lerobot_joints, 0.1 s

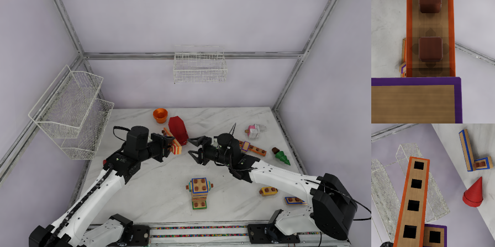R joints 44 81 49 14 -12 105, 294 33 231, 52 80 -31, -43 -7 -90, 55. L joints -24 61 52 -20 19 -99, 294 108 263, 61 -65 -46, 54 -9 84, 31. Camera -127 62 878, 65 -1 -76, -2 -100 0
{"right_j1.pos": 44.0, "right_j2.pos": 80.7, "right_j3.pos": 48.9, "right_j4.pos": 13.7, "right_j5.pos": -12.2, "right_j6.pos": 104.8, "right_grip.pos": 59, "left_j1.pos": -23.8, "left_j2.pos": 61.2, "left_j3.pos": 51.8, "left_j4.pos": -19.6, "left_j5.pos": 19.3, "left_j6.pos": -99.2, "left_grip.pos": 33}

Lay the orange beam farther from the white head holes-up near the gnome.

{"right_j1.pos": 43.8, "right_j2.pos": 81.7, "right_j3.pos": 49.1, "right_j4.pos": 15.7, "right_j5.pos": -12.8, "right_j6.pos": 105.5, "right_grip.pos": 59, "left_j1.pos": -24.3, "left_j2.pos": 57.3, "left_j3.pos": 44.6, "left_j4.pos": -4.8, "left_j5.pos": 24.9, "left_j6.pos": -103.6, "left_grip.pos": 0}
